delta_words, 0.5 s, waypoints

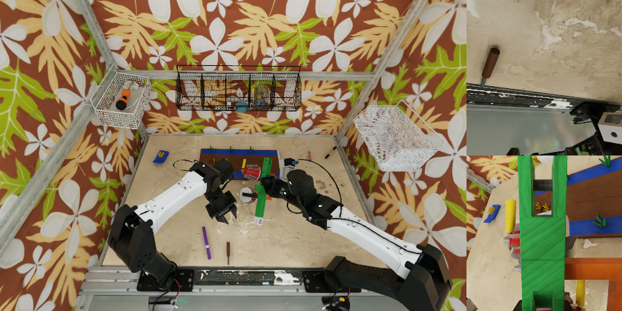R 131 662 413, -53 47 71, 78 60 18, 22. L -4 716 284, 41 87 -28, 83 -23 51, 32. Camera 874, 1 78 63, 100 -1 0

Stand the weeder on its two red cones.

R left 14 down 33 away 21 tipnear 24 cw 1 tipright 29 close 22 L left 46 down 68 near 88 tipaway 20 cw 4 tipleft 30 open 1
